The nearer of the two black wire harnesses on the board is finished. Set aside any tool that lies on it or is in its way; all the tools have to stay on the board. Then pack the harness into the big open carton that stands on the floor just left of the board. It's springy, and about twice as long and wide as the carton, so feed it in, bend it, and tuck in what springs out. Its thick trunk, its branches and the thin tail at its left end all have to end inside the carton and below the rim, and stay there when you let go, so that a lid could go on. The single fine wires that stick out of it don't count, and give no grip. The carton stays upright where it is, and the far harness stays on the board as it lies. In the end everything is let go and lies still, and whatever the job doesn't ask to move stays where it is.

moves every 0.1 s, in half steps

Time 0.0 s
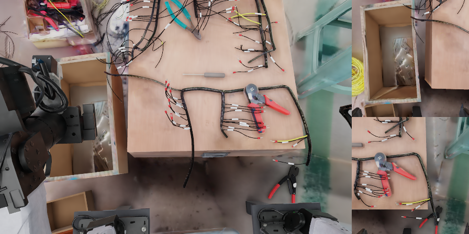C576 R612622285497587549600501505092 L455624281498589546600500505092

R489546518500476500493
R478594537500452500493
R466626545498430500490
R460628544500420500493
R458628548502414502490
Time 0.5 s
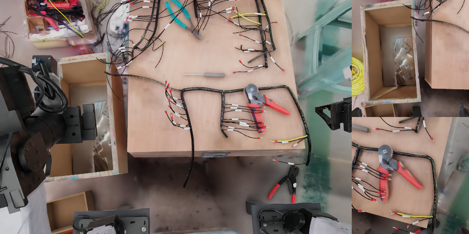C576 R608644294483588544594500535077 L455624281498589546600500505092

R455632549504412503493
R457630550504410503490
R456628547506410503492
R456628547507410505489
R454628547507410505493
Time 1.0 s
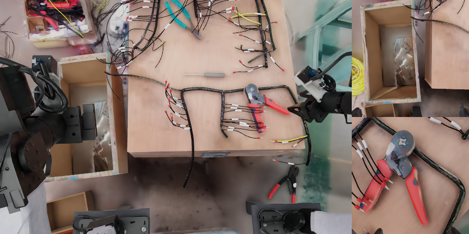C576 R603671304465589529568503573061 L455624281498589546600500505092

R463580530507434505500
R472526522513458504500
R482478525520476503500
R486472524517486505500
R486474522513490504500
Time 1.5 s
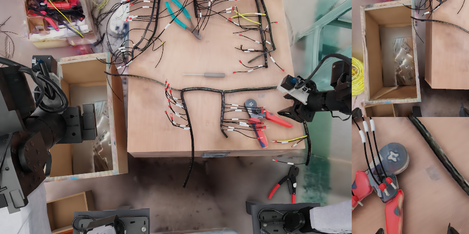C576 R600684305457589518547505588059 L455624281498589546600500505092

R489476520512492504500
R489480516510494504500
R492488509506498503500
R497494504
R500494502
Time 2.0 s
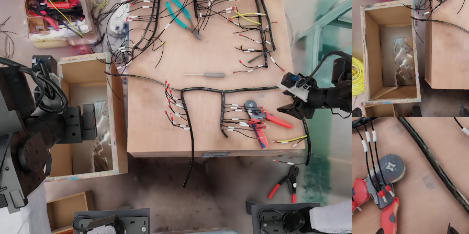C576 R598682307455587520544502590059 L455624281498589546600500505092

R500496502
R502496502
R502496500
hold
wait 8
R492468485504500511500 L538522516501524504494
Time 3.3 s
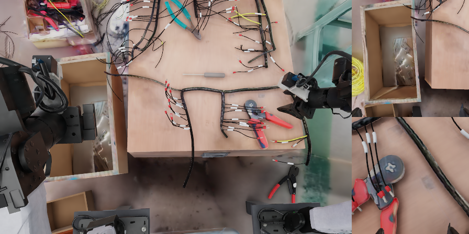C576 R598681308455587521544502590059 L455624281498589546600500505092

R483436469509498520500 L575546535501550506494
R475410455512498528508 L604560544500568510490
R472410447511496534508 L614558543502576511492
R471420442508496538508 L616560544502578511490
R469424442508494540505 L618564544500580510493
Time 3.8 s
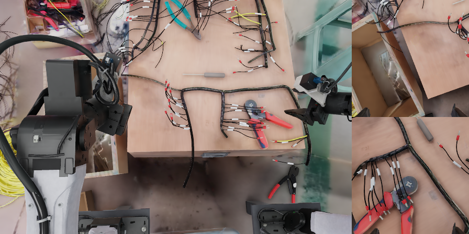C576 R595663302444577529544498590068 L473636290510589545594506466077

R469420444510494540507 L618566544500582510490
R468416446512494538505 L620566544501582508492
R468414448512494538506 L621566542503584509490
R470414448512494538505 L621566540503584509493
R471410453512494540507 L621564540503584509490
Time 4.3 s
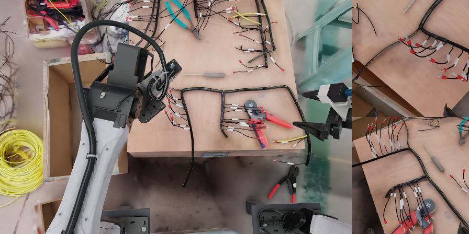C576 R589644291427560533542500591079 L495651300525591534564511424061

R473404457516496539505 L623560543503586509493
R474398461520496538506 L625544553509586506490
R474394461520496538500 L628536558512586502492
R476394462518496539507 L628536558512586502490
R476394462518496539505 L629540554510588502493
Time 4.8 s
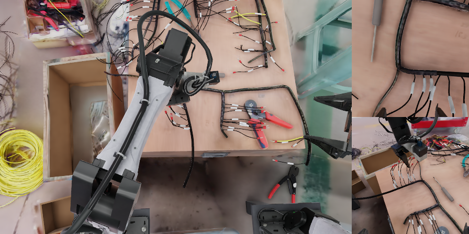C576 R583624281415540536540502592090 L518668309531594516516512402044

R485428479514498529500 L592522533508564499500
R495458493511498518500 L554500517509538495500
R502486502502500511500 L527478509510518491500
R505496507499500508500 L521472510508510491500
R507500507497502506500 L521474508508508491500
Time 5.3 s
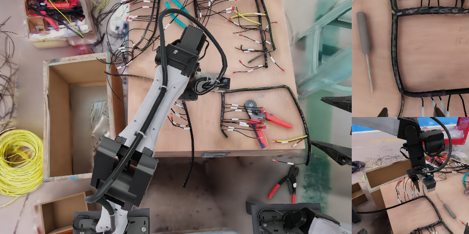C576 R581615277411528537538499592091 L527673313532594509490512401041

R507500509 L521474508506506491500
R505502507 L515480505503504492500
R503504507 L512486502
R503504505 L508494499
R502502502 L504498499
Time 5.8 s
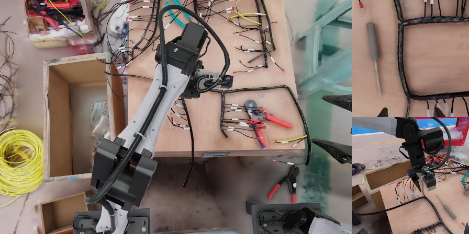C576 R581615278411527537539500592092 L529671314536593510489515402041

hold
hold
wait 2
L525532510500500510500
L549562520503500519500
L563590527502500525492
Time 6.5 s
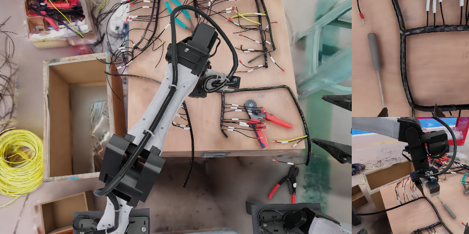C576 R581615278411527537539501592092 L534672315535593510486516402041

L556602532502494527492
L537586536504490523494
L524570536507490519500
L511556530506490513500
L506550525506492511500
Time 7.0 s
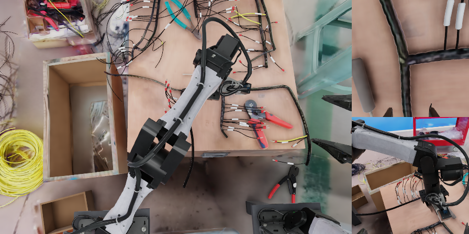C576 R581615278411527537539501592092 L545690319523597509482514403032

L501548520505492507500
L499548518503492507500
L496538512501492506500
L493530507499494506500
L495518507501494504500
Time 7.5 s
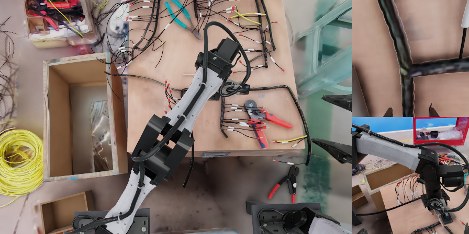C576 R581615278411527537539501592092 L546695320522597510483514402032

L494512509504494503500
L494512509504494503500
L493512505501494504500
L490514500499496506500
L492514499
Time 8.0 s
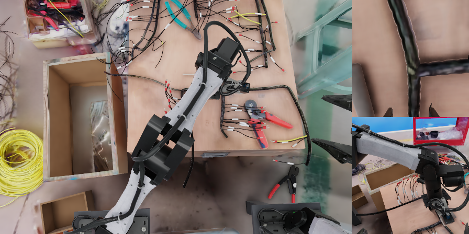C576 R581615278411527537539501592092 L546695321521597513485516403032

L494512499
L496510497
L498508498
L498504498
hold
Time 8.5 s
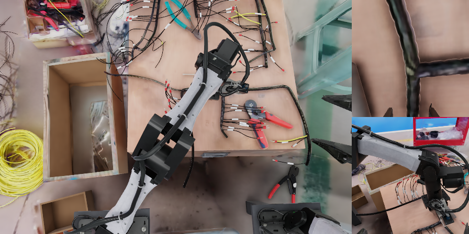C576 R581615278411527537539501592092 L545697321520597512485515402032

L500506498500500500468
L500510498500500500468
L498510498500500500490
L498510498500500500490
L499508496498500500490
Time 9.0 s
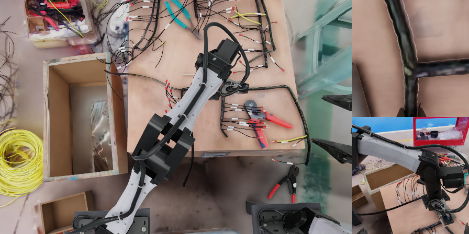C576 R581615278411527537539501592092 L545697321520597512485515402011

L499508496
L499508496
L498508498
L498508498
L499508496
L498508498
L499508496
L498508498
L499508496
L499508496
L499508496
L499508496
L499486496
L497464495
L492430487499498492490
L489398482503498484490
L482362473504496474490
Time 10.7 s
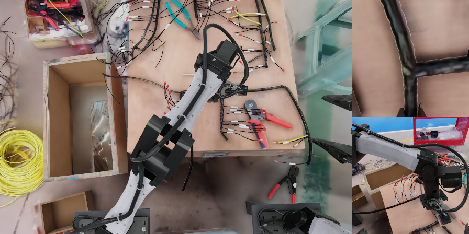C576 R581615278411527537539501592092 L544695317519598509485512402011

L481328470508494465490
L477310470511490459490
L470308471511488455490
L454320472513480458490
L444328472515474460490
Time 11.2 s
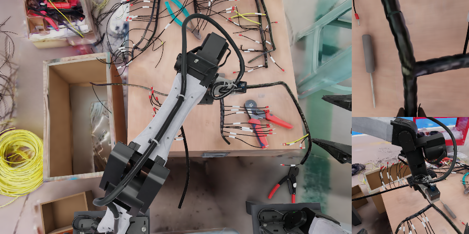C576 R581615278411527537539501592092 L535671310532594515495517402011

L421338473518464464490
L407342474522456467490
L391346474523448469490
L383350474525444474490
L374356475524442476490
